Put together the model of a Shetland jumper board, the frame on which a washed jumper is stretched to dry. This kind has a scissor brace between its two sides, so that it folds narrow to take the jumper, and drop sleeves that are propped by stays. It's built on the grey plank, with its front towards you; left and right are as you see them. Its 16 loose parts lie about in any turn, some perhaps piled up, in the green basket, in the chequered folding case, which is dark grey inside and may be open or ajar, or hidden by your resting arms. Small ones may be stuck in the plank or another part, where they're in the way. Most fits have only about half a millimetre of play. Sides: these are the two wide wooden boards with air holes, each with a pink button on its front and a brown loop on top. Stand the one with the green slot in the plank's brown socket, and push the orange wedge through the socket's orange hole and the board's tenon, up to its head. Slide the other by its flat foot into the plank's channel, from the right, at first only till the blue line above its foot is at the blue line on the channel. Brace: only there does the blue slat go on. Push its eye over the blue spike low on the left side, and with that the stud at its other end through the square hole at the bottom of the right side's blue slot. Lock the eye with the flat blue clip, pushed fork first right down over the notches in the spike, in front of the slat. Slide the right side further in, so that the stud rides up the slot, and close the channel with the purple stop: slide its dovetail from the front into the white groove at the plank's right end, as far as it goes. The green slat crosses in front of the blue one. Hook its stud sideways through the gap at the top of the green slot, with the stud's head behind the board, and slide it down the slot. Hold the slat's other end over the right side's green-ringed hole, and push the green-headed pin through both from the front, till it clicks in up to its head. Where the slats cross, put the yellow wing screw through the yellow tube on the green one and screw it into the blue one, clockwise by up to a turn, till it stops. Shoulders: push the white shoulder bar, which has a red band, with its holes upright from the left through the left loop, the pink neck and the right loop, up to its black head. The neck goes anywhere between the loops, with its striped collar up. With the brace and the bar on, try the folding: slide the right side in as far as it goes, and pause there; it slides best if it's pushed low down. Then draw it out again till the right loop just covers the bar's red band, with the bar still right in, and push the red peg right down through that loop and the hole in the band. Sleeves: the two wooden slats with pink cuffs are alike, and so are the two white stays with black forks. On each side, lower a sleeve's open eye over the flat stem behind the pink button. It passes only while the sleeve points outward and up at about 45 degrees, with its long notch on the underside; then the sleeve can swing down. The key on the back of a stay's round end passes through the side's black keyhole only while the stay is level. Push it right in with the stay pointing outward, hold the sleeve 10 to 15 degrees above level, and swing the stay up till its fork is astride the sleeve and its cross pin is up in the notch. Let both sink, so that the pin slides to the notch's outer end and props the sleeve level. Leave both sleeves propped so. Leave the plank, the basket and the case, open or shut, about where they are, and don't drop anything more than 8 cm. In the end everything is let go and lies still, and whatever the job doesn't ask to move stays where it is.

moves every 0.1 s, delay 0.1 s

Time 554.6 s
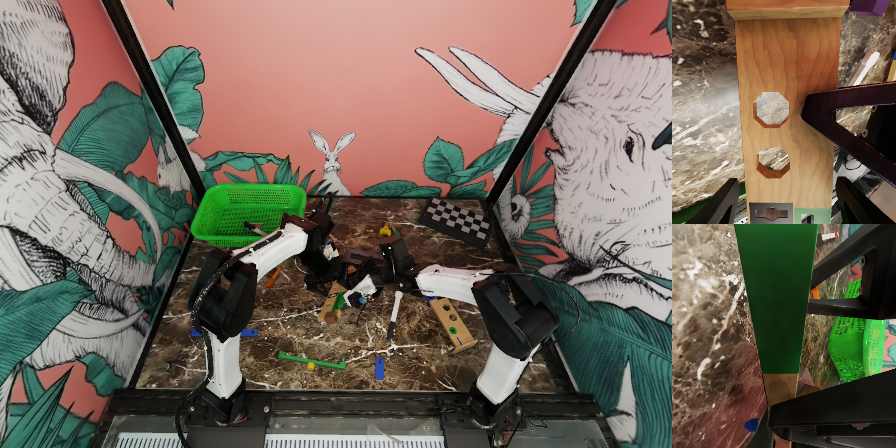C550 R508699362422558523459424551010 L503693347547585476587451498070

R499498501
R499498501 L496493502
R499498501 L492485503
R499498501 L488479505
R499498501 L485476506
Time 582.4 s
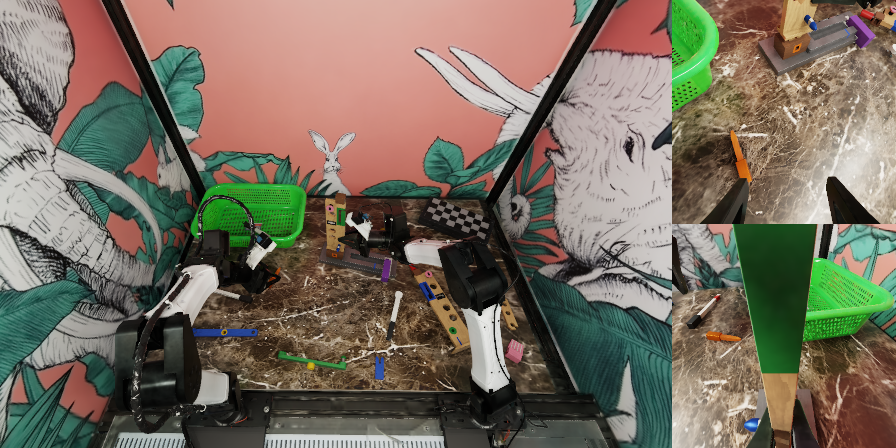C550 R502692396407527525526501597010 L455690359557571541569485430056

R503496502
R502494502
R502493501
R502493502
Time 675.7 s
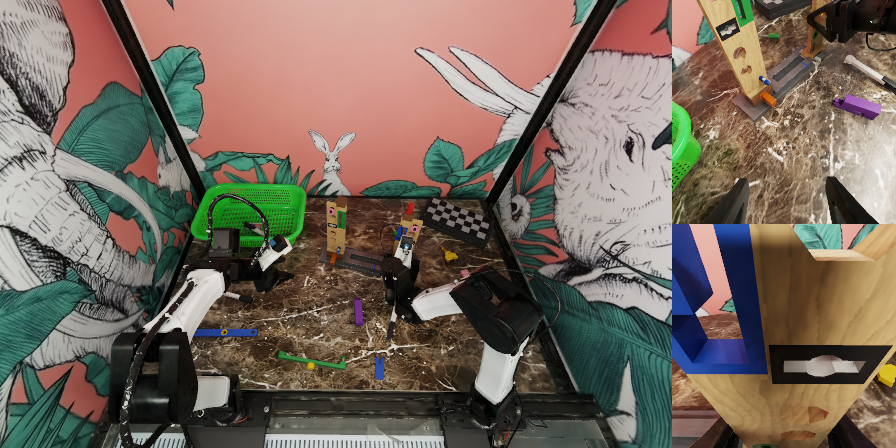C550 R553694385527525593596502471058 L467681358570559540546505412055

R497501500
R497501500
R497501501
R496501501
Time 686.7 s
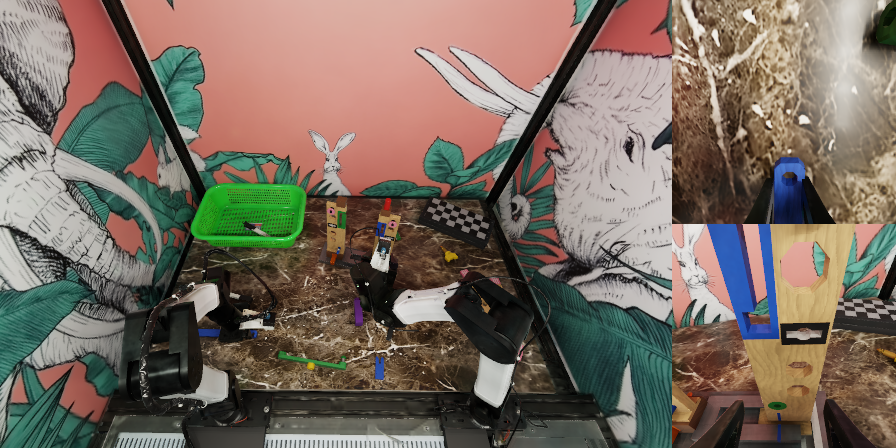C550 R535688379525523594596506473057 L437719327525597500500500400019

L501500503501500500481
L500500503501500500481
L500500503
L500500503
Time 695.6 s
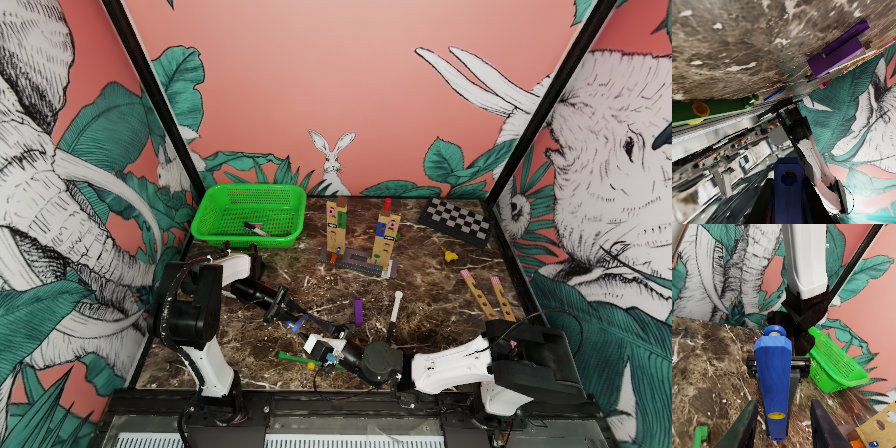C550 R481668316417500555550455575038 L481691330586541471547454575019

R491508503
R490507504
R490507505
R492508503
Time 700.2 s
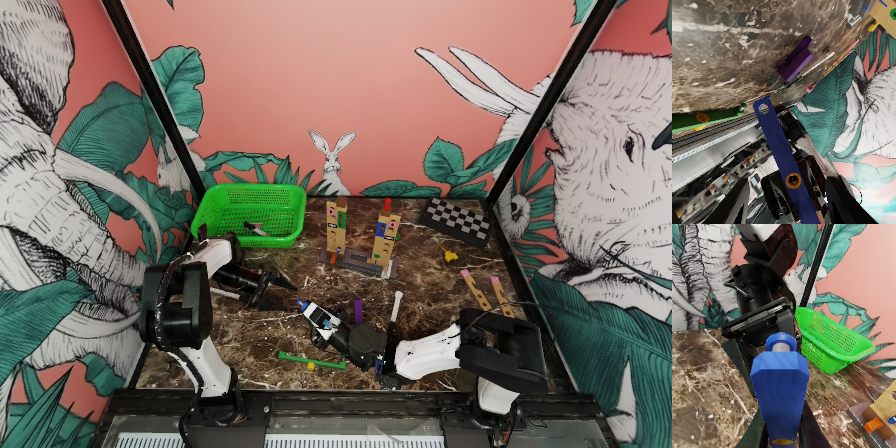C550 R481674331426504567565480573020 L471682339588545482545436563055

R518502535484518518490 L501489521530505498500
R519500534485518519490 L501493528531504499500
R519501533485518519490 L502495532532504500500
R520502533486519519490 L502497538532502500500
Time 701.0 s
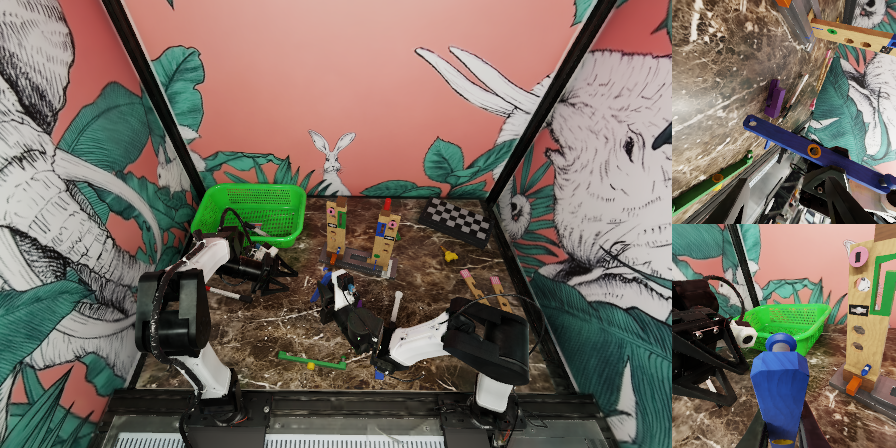C550 R491676350450504587585525547020 L471682351586550500549416524055

R526509530486521515490 L501490534524500501500
R527511528487521514490 L500489527520500500500
R529512528488521514490 L500488523518500500500
R530513527489522514490 L500488518514500500500
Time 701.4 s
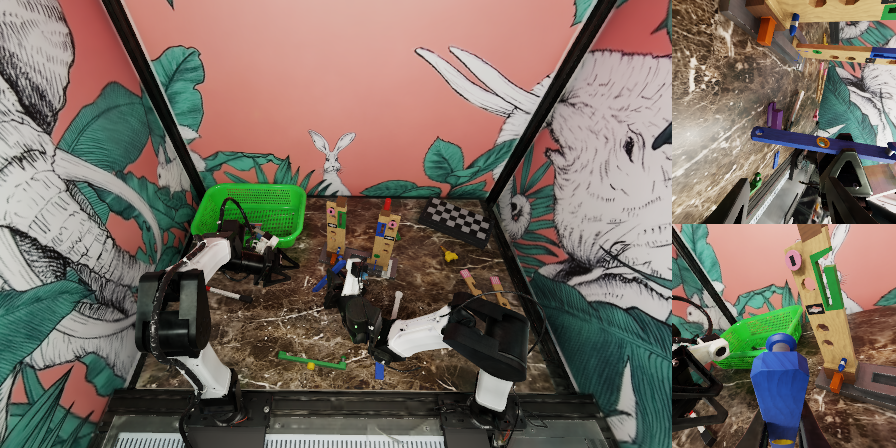C550 R499677359468508594585547525020 L472682358586550509550414510055

R531514527489522514490 L501489514511500500500
R530514525490521513490 L501490512509500500500
R530514523492520513490 L501490511508500499500
R528514520493518511490 L501491510508500499500
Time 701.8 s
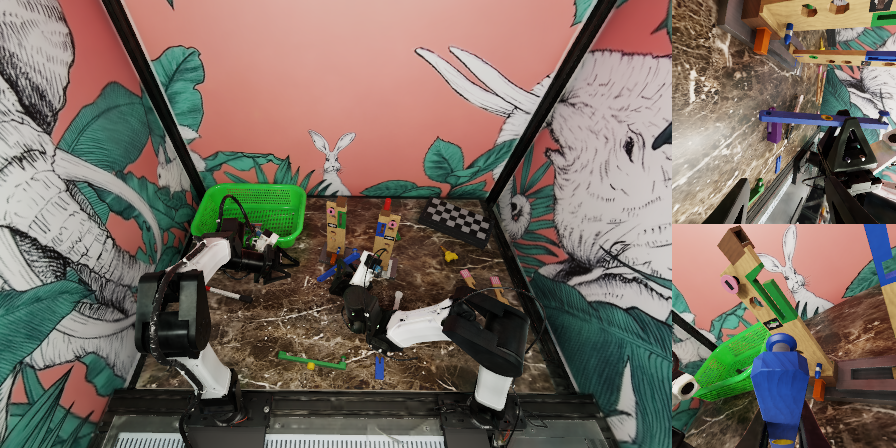C550 R506678366483512598579561507020 L471682359586550510550413507055

R526514518494516509490 L501491510508500499500
R522511516495514507490 L501491509507500499500
R520510514496513505490 L501493506505500499500
R518509513497511504490 L501495504
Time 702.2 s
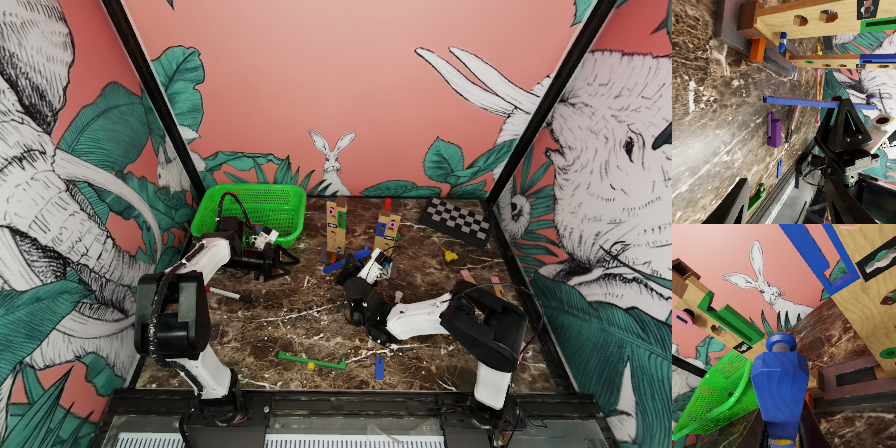C550 R512681372494515599571570493020 L472681360586549513550413503055

R517509513497510503490 L501498502
R517509514497509502490 L500499500
R515507514498508501490
R513507512498507500490
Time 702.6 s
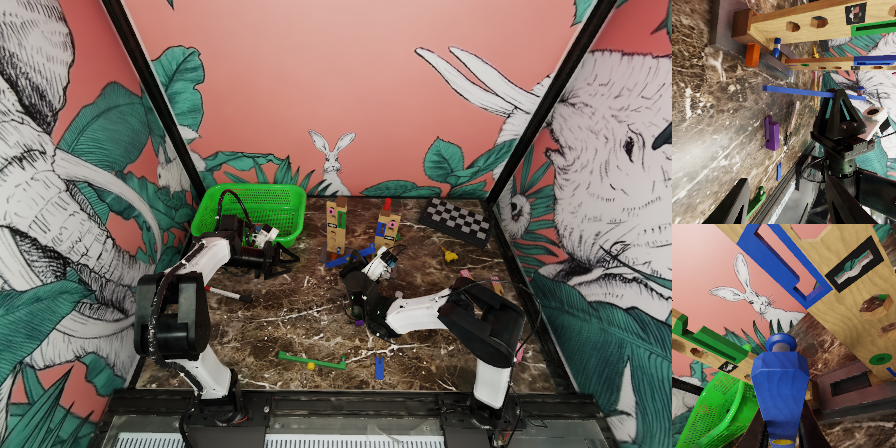C550 R517682376501517599564575487020 L472680361586548514549413501055

R510506508498506499490
R508505507498505498490
R508505508498504497490
R509505509498504497490
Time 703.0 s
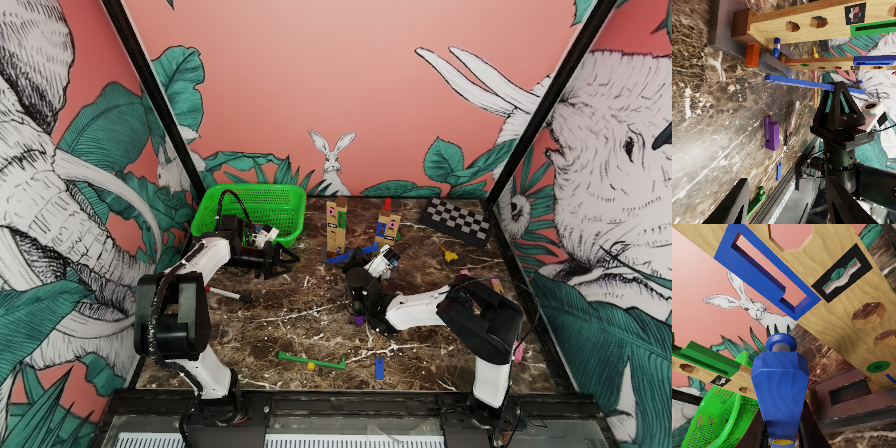C550 R518682378503517599562577485020 L472680361586548514549413501055

R509506510498504497490
R507506509498503497490
R504505506498502496490
R502505503498501496490
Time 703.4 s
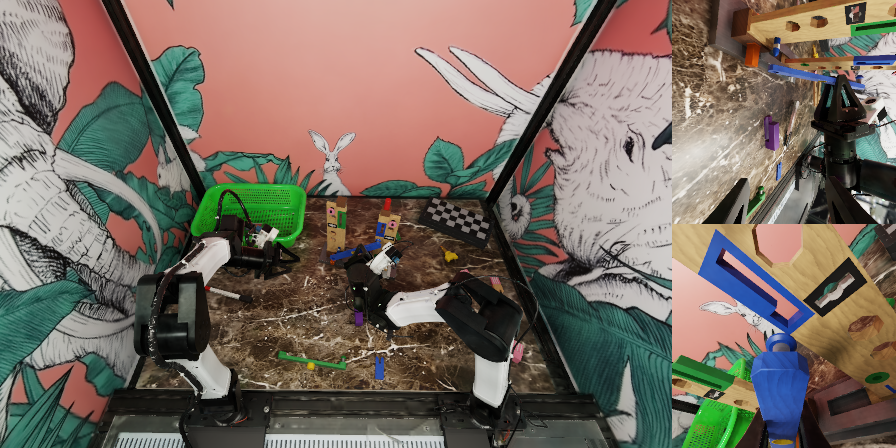C550 R520683381506517598561577483020 L472680361586548514549413501055

R502505502498501496490
R501505502498501496490
R501504502498501496490
R502504501498501496490
R503503501499501497490
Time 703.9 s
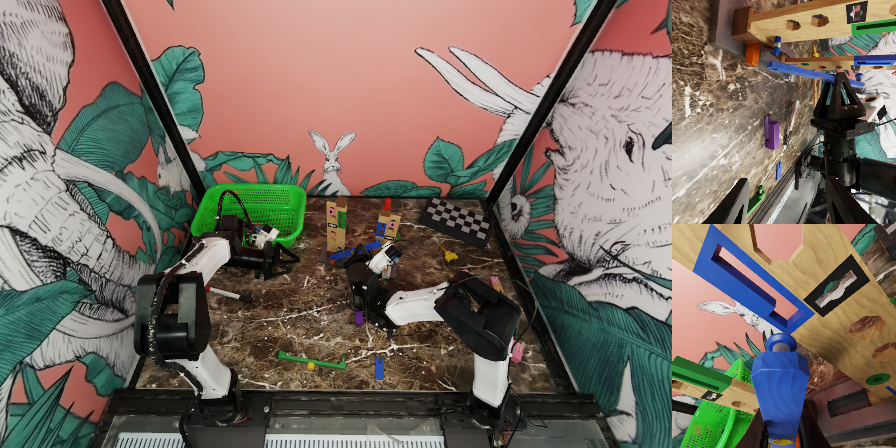C550 R520683381506518598562577482020 L472680361586549514549413501055

R503502500
R502501500
hold
hold
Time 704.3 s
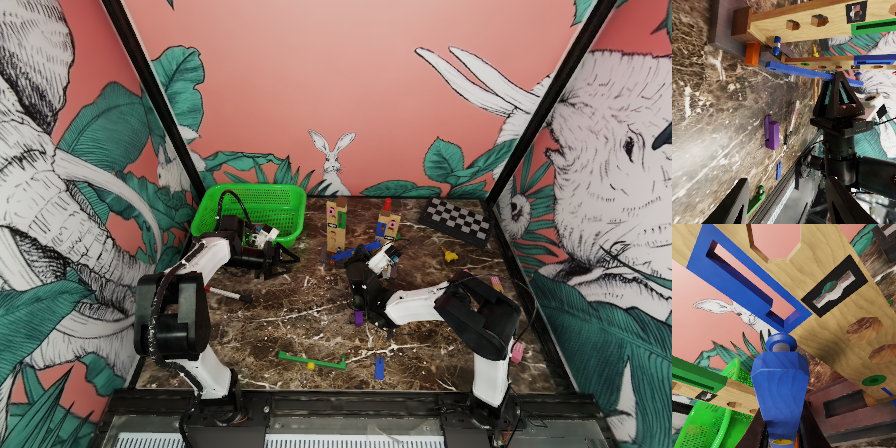C550 R520684381507518598563575482020 L472680361586549514549413501055

R501500500
R502500501
R502500501501501499490
R502499502
R502499503
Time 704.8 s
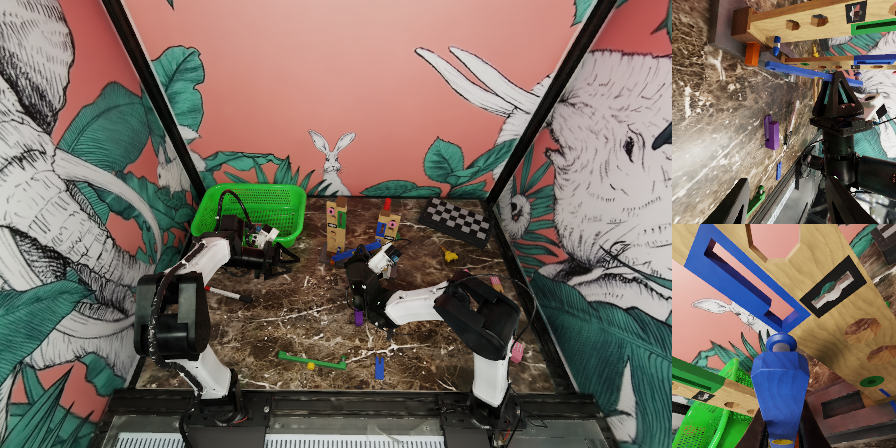C550 R521684382507518598564574481020 L472680361586549514549413501055

R502497503
R501496504
R500496504
R499496505
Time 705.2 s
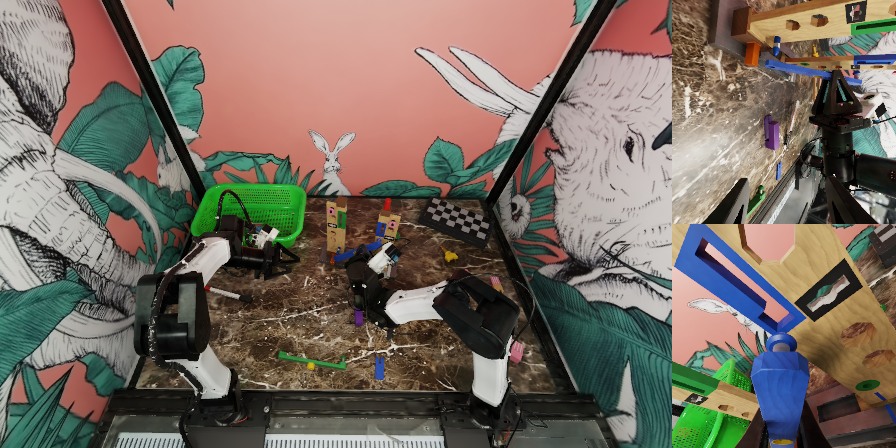C550 R522685382509519598565573480020 L472680361586549514549413501055

R499496505
R498495504
R498495503
R497495502
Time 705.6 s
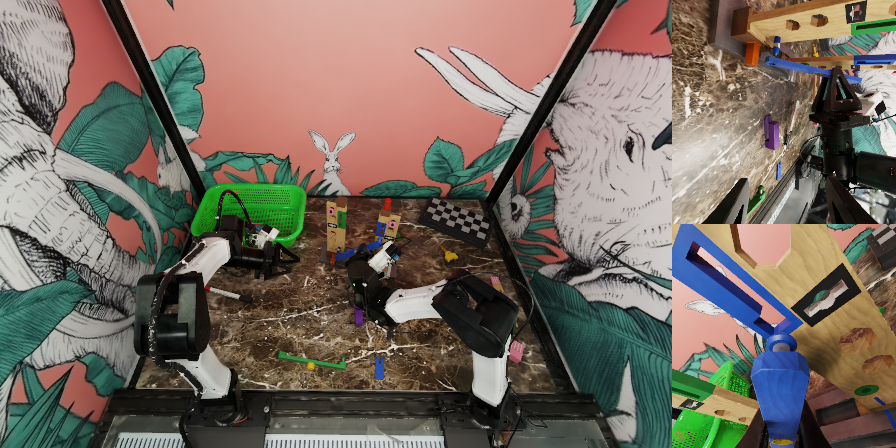C550 R522685383510518598565573480020 L472680361586549514549413501055

R497495502
R497495502
R497496501
R497497501
R498498500
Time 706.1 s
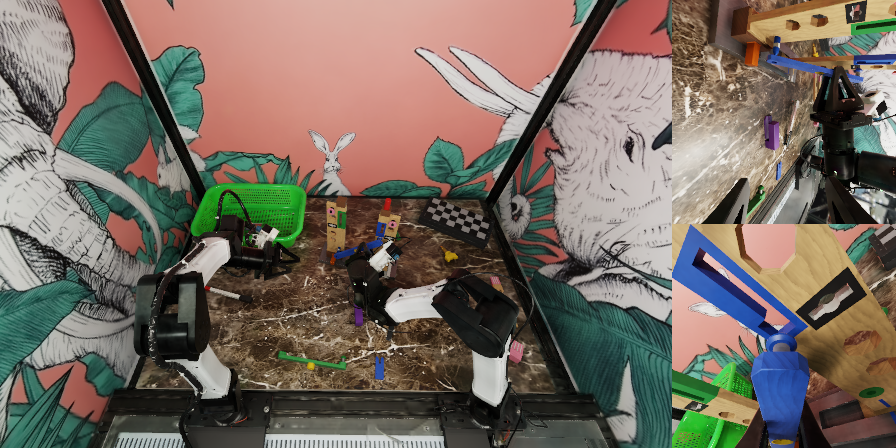C550 R522684384509517598564574481020 L472680361586549514549413501055

R498499500
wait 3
R500500501
hold
R501500502
R501500502500501499490
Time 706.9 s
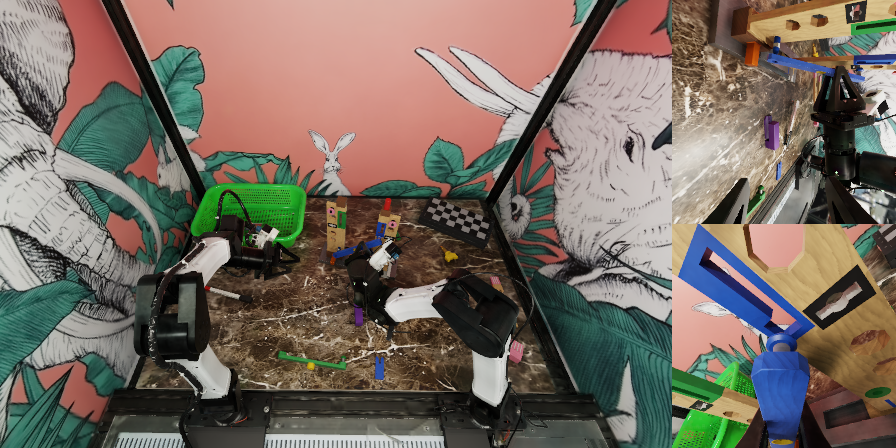C550 R521683384508517598564575482020 L472680361586549514549413501055

R502501503
R502501503
R503502503
R503501503
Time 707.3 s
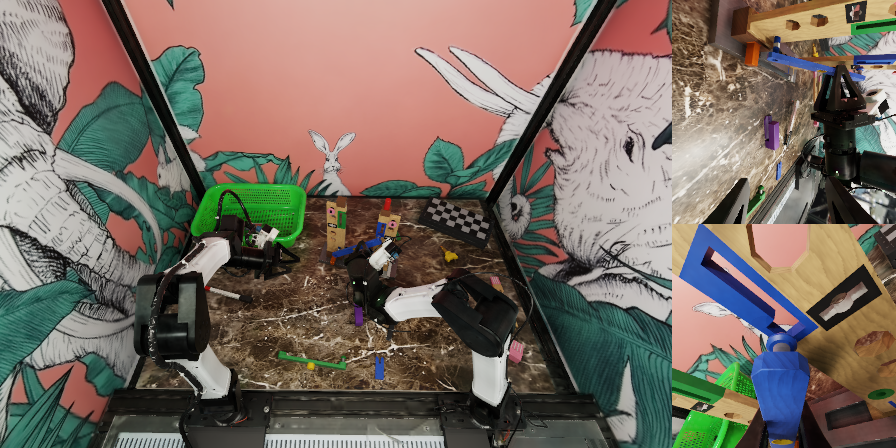C550 R521683384508517598564575482020 L472680361586549514549413501055

R503501504
R502501503
R501500503
R501500503
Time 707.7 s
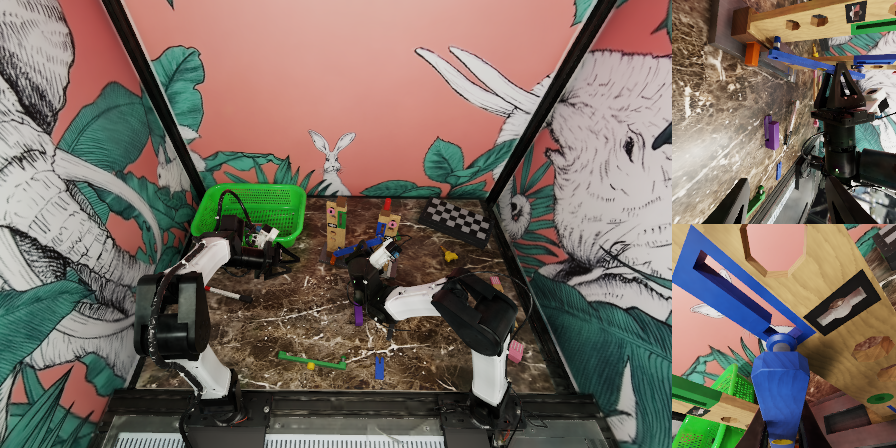C550 R522683385509517598564574481020 L472680361586549514549413501055

R501500503
R501501502
R501500502
hold
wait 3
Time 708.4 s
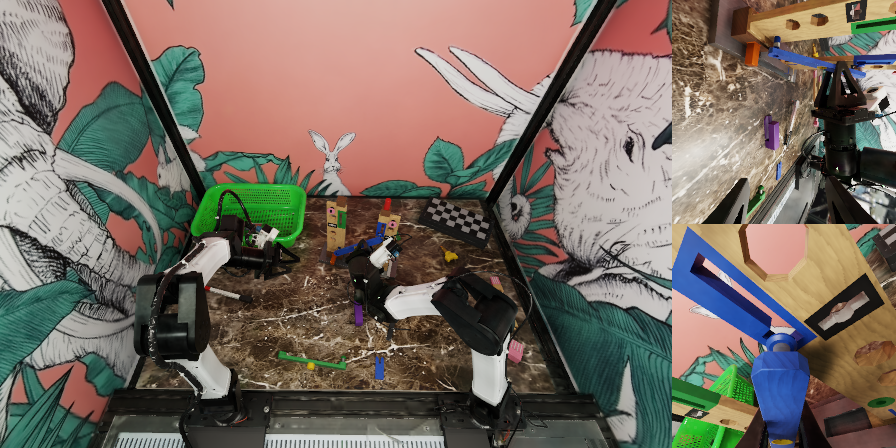C550 R522683386509517598564574481020 L472680361586549514549413501055

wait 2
R500501501
R500501502
R500501503
R501501503
R501500502
R501500502
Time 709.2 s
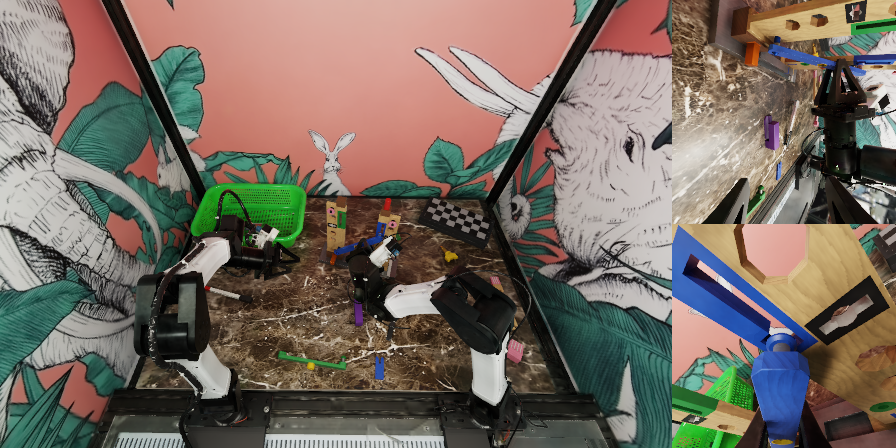C550 R523683387509517598564574481020 L472680361586549514549413501055

R501500504
R502500506
R502500507
R502500507
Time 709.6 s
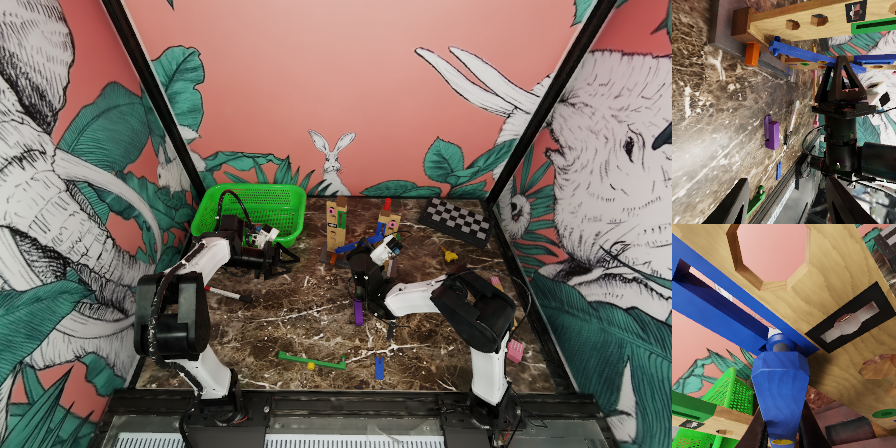C550 R523683389509517598564574481020 L472680361586549514549413501055

R501500506
R501500505
R501500504
R500500503
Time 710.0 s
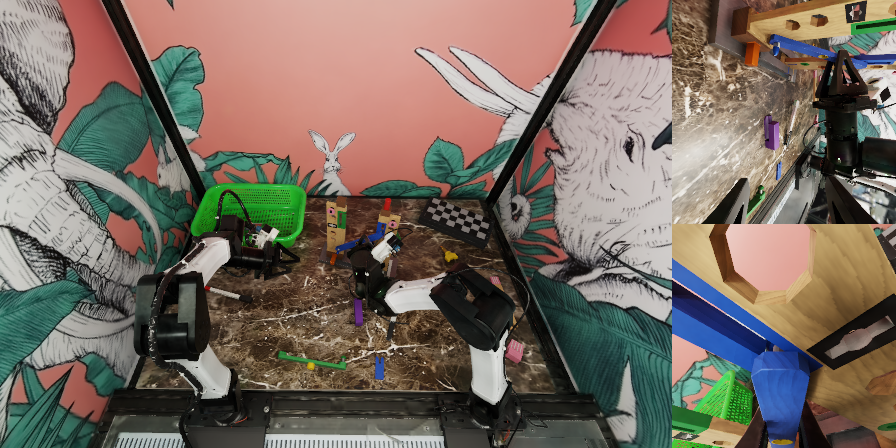C550 R524683390509517598564574481020 L472680361586549514549413501055

hold
hold
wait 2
R501500501500500500517
R501500501500500500517
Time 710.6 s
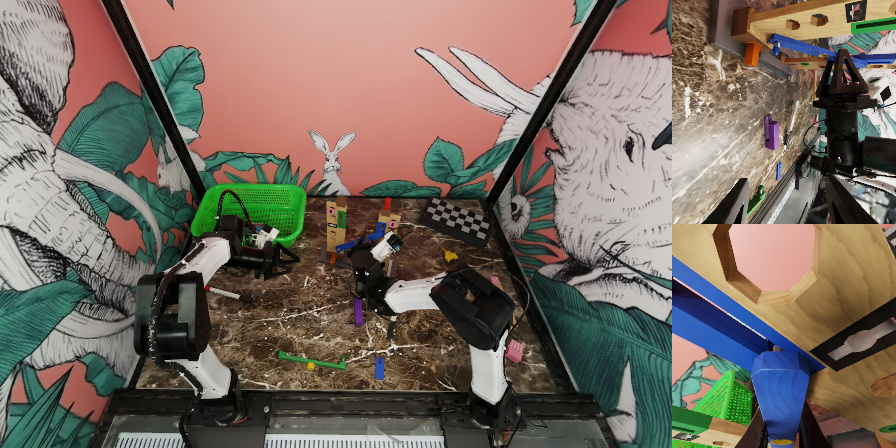C550 R523683391509517598564574481020 L472680361586549514549413501055

R501500501500500500516
hold
R499502498
R500502498
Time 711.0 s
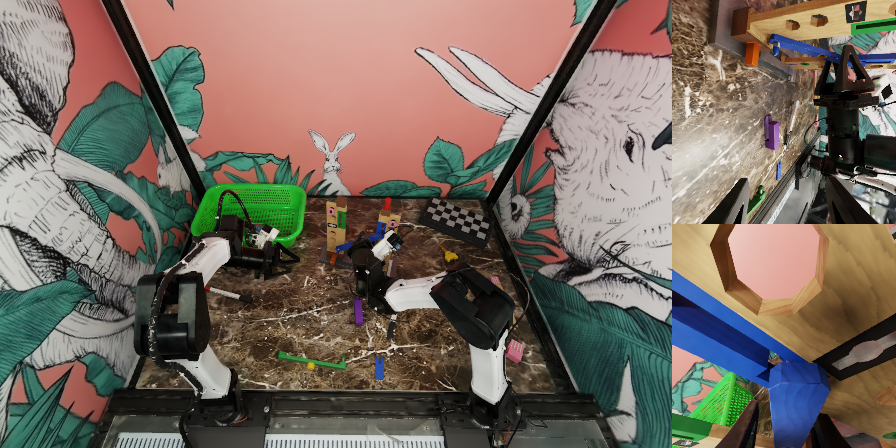C550 R524683392509517598564574481036 L472680361586549514549413501055

R498500486
R496499475
R497497463
R497491455500500500500
R498484458499499496500
R500484463498497490500
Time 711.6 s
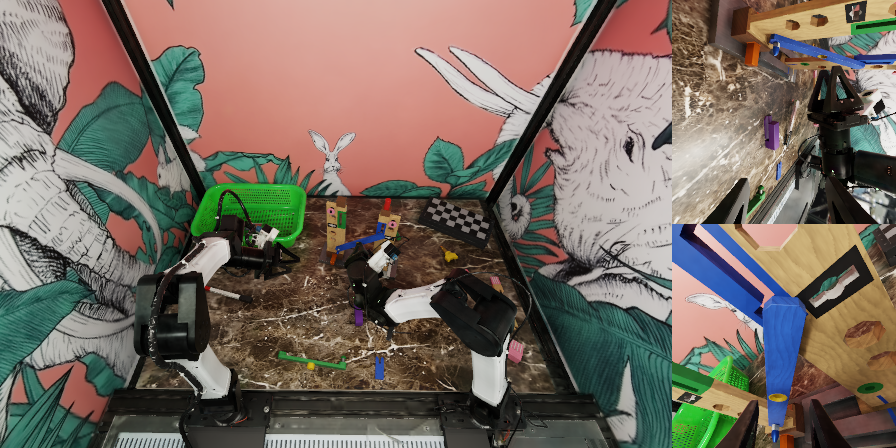C550 R521685382506519598567572482036 L472680361586549514549413501055

R500491469496495483514
R500500472494493477514
R499504475493491474507
R499504476493490473500
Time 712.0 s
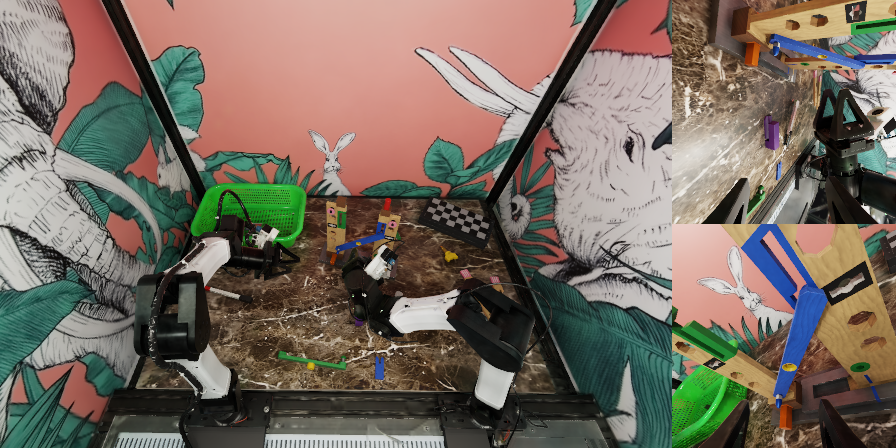C550 R518683374502521598577562485050 L472680361586549514549413501055

R498504477493489473500
R497504477494487473500
R497506477494486472500
R498506477494486472500
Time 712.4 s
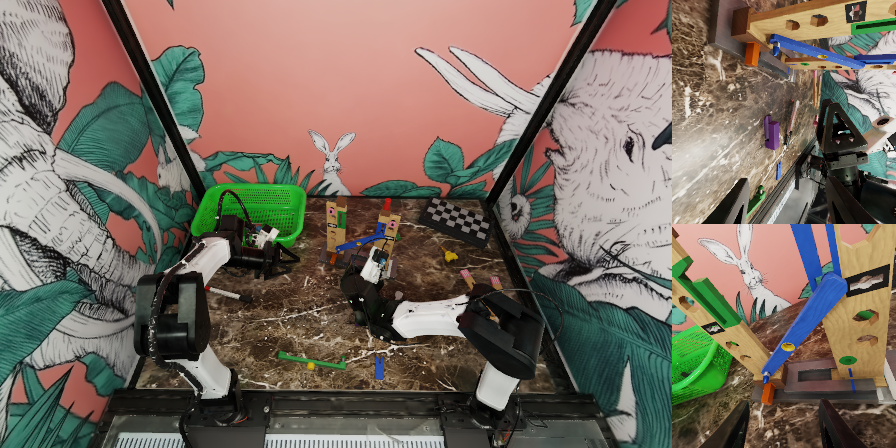C550 R517684368498528596592538491050 L472680361586549514549413501055

R498505478494485473500
R498505477494485474500
R499505477494484474500
R499507476494484474500
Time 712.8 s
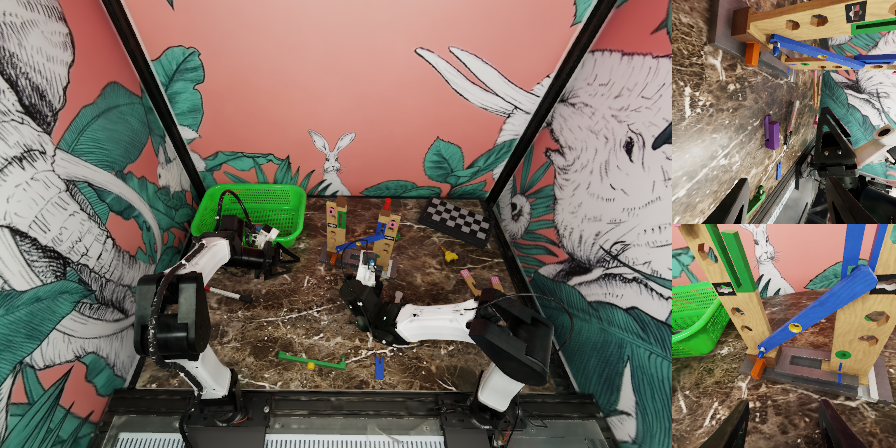C550 R515686363493534594599517502050 L472680361586549514549413501055

R500507476495484474500
R500508476495484474500
R501508476495483474500
R501507476496483475500
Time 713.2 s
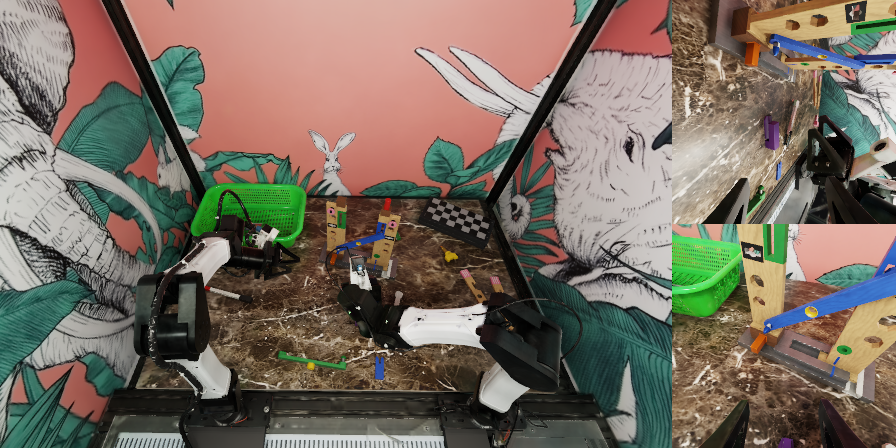C550 R514688358488541590598493516050 L472680361586549514549413501055

R502506476496482475500
R502506475496482476500
R503507475496481476500
R504507475497481476500
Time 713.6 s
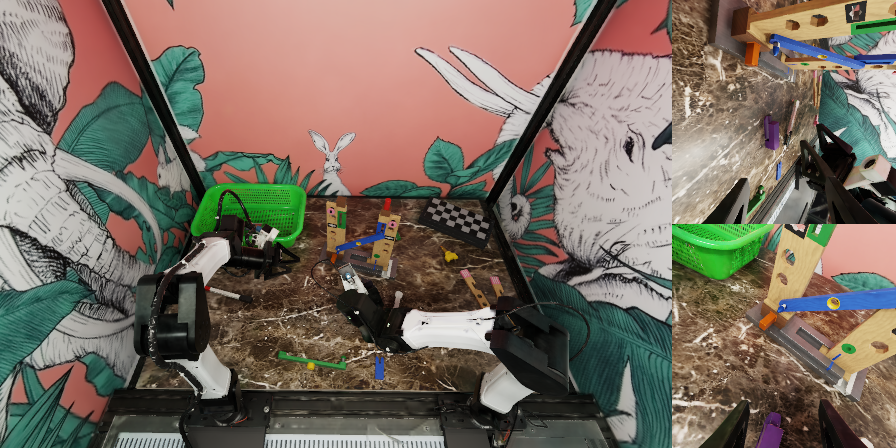C550 R513690353483548586590472533050 L472680361586549514549413501055

R504507475497482477500
R504506477497484480500
R504505480498486483500
R505502485498490489500
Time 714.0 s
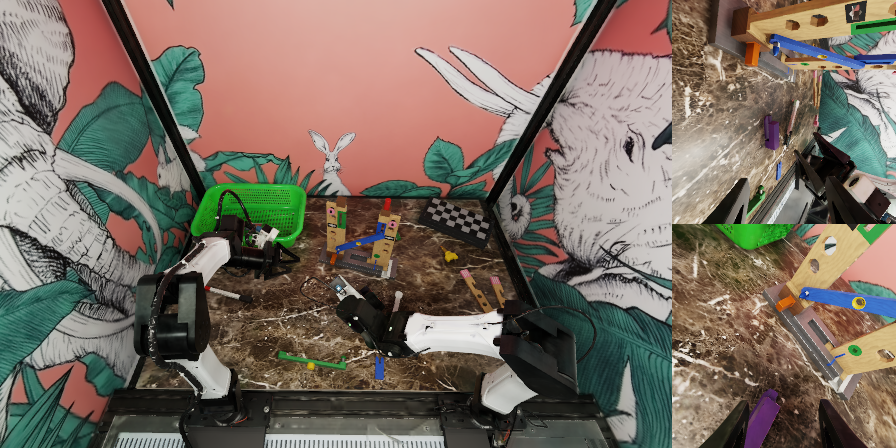C550 R513693347480554582576456548050 L472680361586549514549413501055

R505500486499491491500
R504500486499491491500
R504501484499490490500
R504501484498490490500
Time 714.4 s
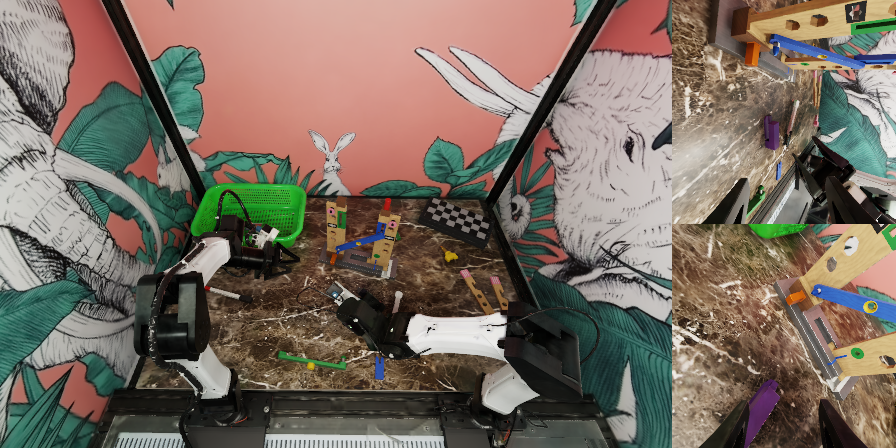C550 R513694345479558579565448555050 L472680361586549514549413501055

R505500486499492492500
R505499489499495495500
R504498492499497497500
R504498493
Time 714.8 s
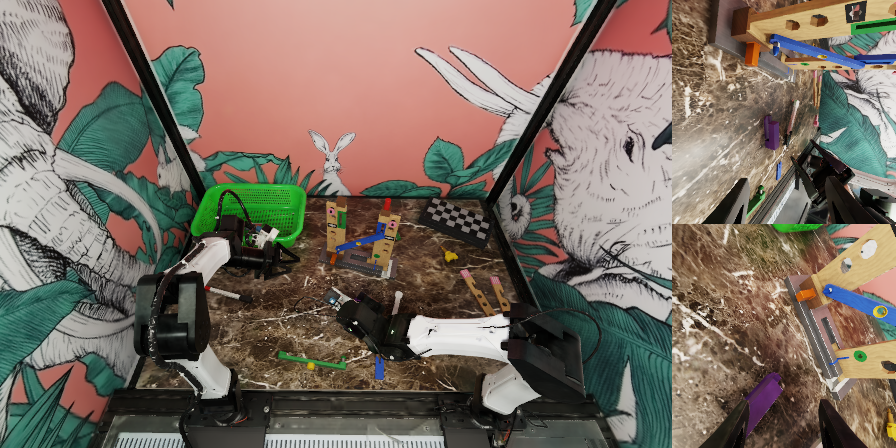C550 R513695343479560577559445559050 L472680361586549514549413501055

R503497494
R503496494
R502495495
R502497496
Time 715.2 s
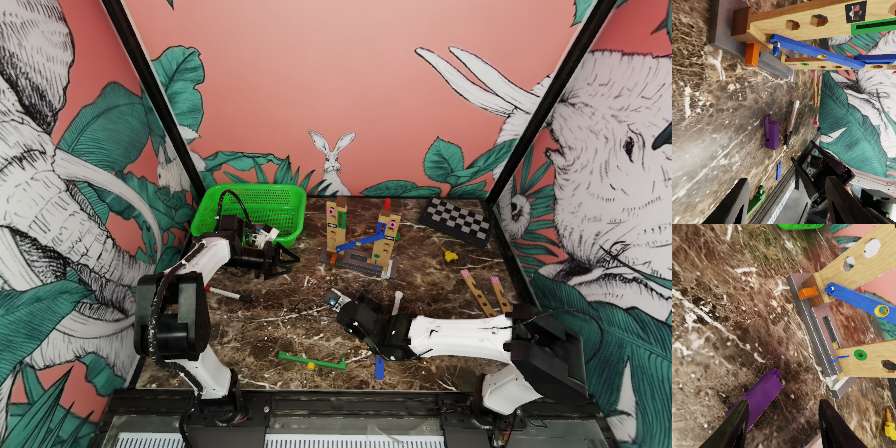C550 R513694342478560577558445560050 L472680361586549514549413501055

R502501498
R502503499
R501503500
hold
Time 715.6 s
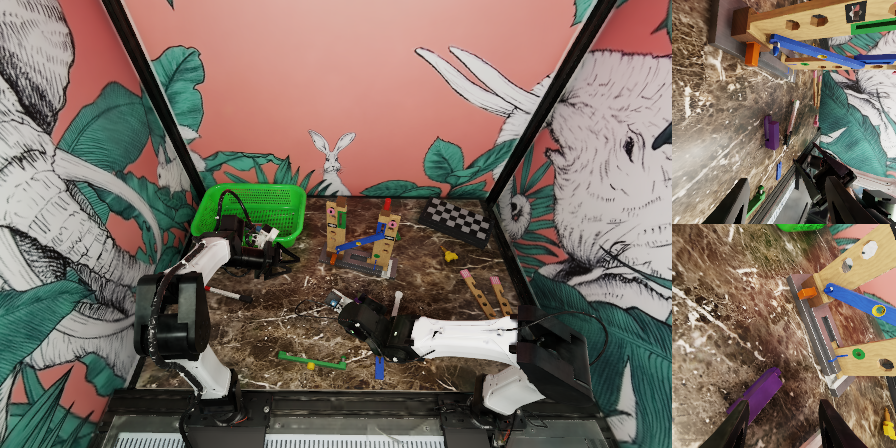C550 R514694341478561576557445561050 L472680361586549514549413501055

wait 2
R500503494500494495500
R500505488499489489500
R501507483499484484500
R501505481499481481500
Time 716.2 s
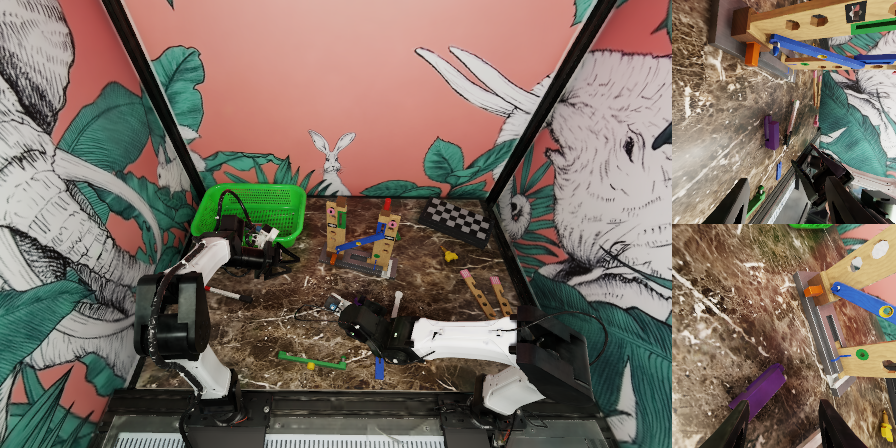C550 R514696339477563574549442565050 L472680361586549514549413501055

R502505480499480480500
R503506480499479479500
R504506479498478479500
R504506479498478479500
